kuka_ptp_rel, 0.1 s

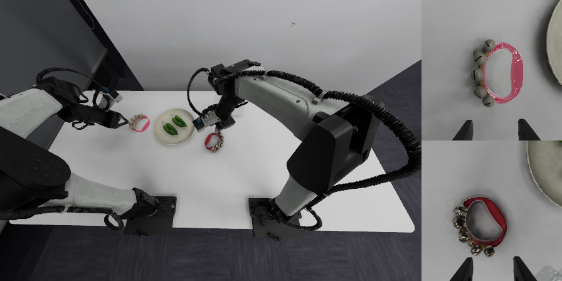R joints 31 114 97 -71 -18 -91, 308 -7 124, -12 28 -95, 85 53 5, 38. L joints 34 103 77 -50 20 51, 351 418 112, 39 -15 -91, -34 -94 0, 41. Camera 60 2 568, 39 2 -92, 2 -100 -1

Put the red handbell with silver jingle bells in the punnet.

R: PTP_REL {A1 -0.22, A2 -0.05, A3 0.00, A4 -0.06, A5 -0.06, A6 -0.25}
R: GRIP(37.6)
L: GRIP(40.2)
